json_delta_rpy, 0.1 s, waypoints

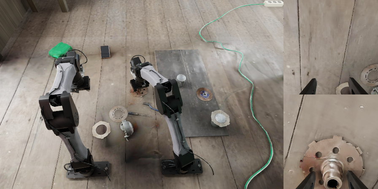R 473 -27 19, 22 8 -97, 39 -92 1, 54. L 385 281 128, 14 2 -99, 13 -99 0, 54. Camera -154 -9 891, 55 -3 -83, -3 -100 2

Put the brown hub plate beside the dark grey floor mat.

{"right": {"position": {"x": 0.1, "y": 0.0, "z": 2.2}, "rotation": {"roll": -0.3, "pitch": 0.2, "yaw": -0.4}, "grip": 0.00}, "left": {"position": {"x": -0.7, "y": -0.6, "z": -0.4}, "rotation": {"roll": 0.2, "pitch": -0.3, "yaw": 0.1}, "grip": 0.60}}
